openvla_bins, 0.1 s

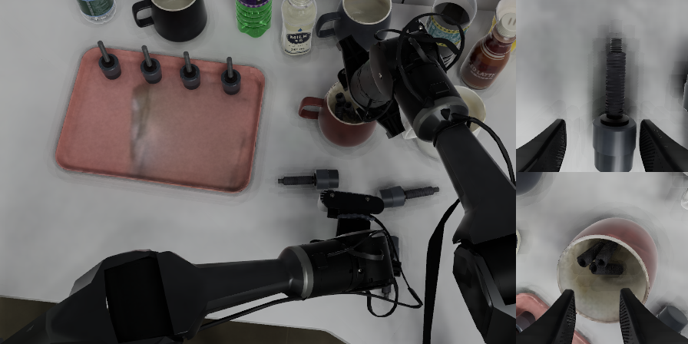R 144 -109 918, -8 5 100, 49 87 -1, 29. L 117 133 929, -1 16 99, 99 11 -1, 51. Camera 950, 0 -34 -94

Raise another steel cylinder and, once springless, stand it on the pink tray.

128 128 128 128 128 128 75 127 129 131 126 127 128 125
